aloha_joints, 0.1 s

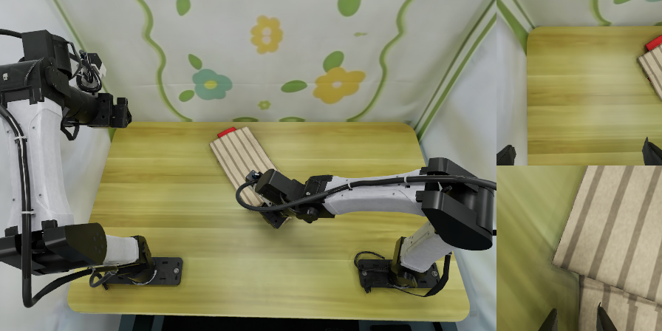R joints 67 94 52 -20 8 15, 163 5 45, 30 37 -88, 77 -63 0, 27. L joints 12 76 99 -86 7 11, 268 369 307, 47 -2 -88, -2 -100 1, 92. Camera -165 33 837, 51 3 -86, 2 -100 -2
[0.209, 1.333, 1.725, -1.495, 0.118, 0.199, 1.00, 1.175, 1.645, 0.901, -0.351, 0.143, 0.260, 0.29]

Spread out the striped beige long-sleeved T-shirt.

[0.209, 1.333, 1.725, -1.495, 0.118, 0.199, 1.00, 1.174, 1.661, 0.844, -0.304, 0.149, 0.269, 0.28]
